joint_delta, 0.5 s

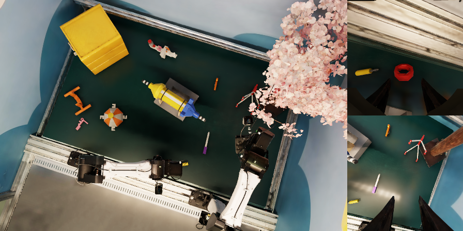R joints -8 82 82 -66 -5 -29, 327 -335 218, 42 4 -91, 35 -93 13, 48. L joints -73 108 79 -60 1 89, 96 -26 55, 0 0 -100, -30 96 0, 65. Camera 173 -67 1404, 12 4 -99, 30 -95 0

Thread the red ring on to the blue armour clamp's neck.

R500500500500500500501 L495517476544504495501
